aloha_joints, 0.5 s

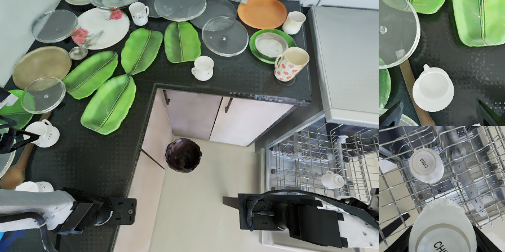R joints -96 154 74 -2 -21 -63, 17 -659 -226, 35 -19 -92, -52 -86 -2, 69. L joints 60 98 75 -70 25 87, 208 479 108, 33 -25 -91, -45 -89 7, 92. Camera 54 -3 553, 36 2 -93, 2 -100 -1
[1.046, 1.711, 1.303, -1.223, 0.434, 1.518, 1.00, -1.681, 2.681, 1.290, -0.032, -0.368, -1.107, 0.75]

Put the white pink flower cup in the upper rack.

[1.025, 1.813, 1.226, -1.066, 0.436, 1.725, 1.00, -1.616, 2.758, 1.206, 0.024, -0.410, -1.464, 0.70]
